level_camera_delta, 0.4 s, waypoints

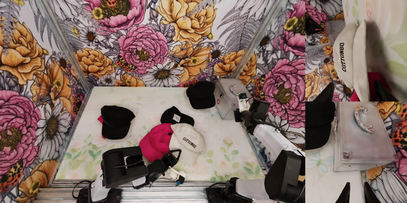R 507 620 454, 30 58 76, 93 -37 -9, 23. L 132 735 249, 75 23 62, -26 96 -4, 66. Camera 795, 0 76 64, 100 0 0

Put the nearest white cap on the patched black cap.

R500500500500500500499 L500501500500500501473
